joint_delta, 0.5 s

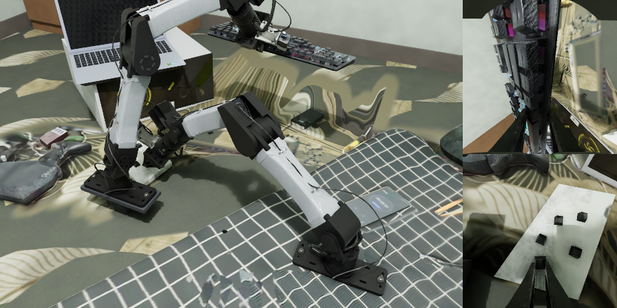R joints 73 150 115 -16 -13 -16, 155 319 46, -2 66 -75, 100 5 2, 16. L joints -33 110 122 -62 -15 74, 436 71 362, 65 -12 -75, -73 14 -66, 34. Camera -584 -310 822, 71 33 -62, 42 -91 0

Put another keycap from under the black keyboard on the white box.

R505522501510488503519 L500500500500500500466
